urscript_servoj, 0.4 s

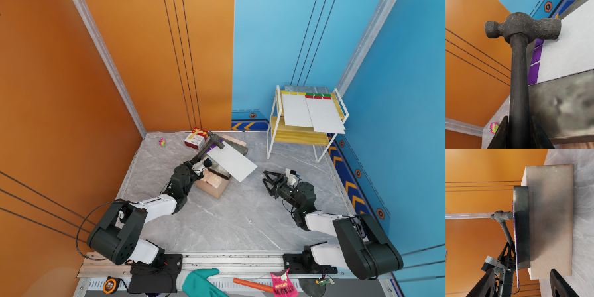R joints 11 78 12 59 -30 88, 314 -153 161, 74 66 -10, -9 -5 -99, 55. L joints -24 85 31 44 -11 47, 400 157 184, 96 -23 -17, -28 -61 -74, 21. Camera -108 28 879, 63 1 -77, 0 -100 -1
servoj([0.1994, 1.3556, 0.2135, 1.0265, -0.5238, 1.5395]) # right
rq_move(105) # right
servoj([-0.4247, 1.4887, 0.5375, 0.7744, -0.1901, 0.8198]) # left
rq_move(197) # left

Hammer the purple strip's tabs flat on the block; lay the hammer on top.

servoj([0.0188, 1.2850, 0.2454, 0.9614, -0.7585, 1.5257]) # right
servoj([-0.6833, 1.4501, 0.7094, 0.5679, -0.5980, 0.4795]) # left
rq_move(255) # left
